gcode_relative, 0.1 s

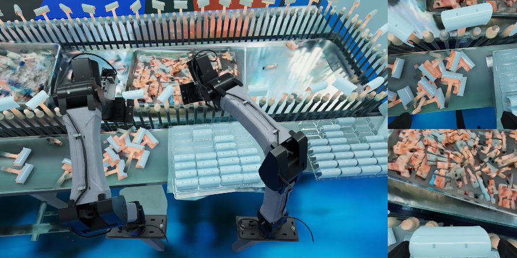R 423 21 261, 65 18 -74, 28 -96 1, 91. L 279 273 315, 47 -2 -89, 0 -100 2, 92. Camera -142 28 907, 53 1 -85, 2 -100 0

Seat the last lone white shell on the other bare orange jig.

T1 G91 G1 X-10.7 Y-3.6 Z3.6 A0.2 B0.0 C-0.5 S92.0
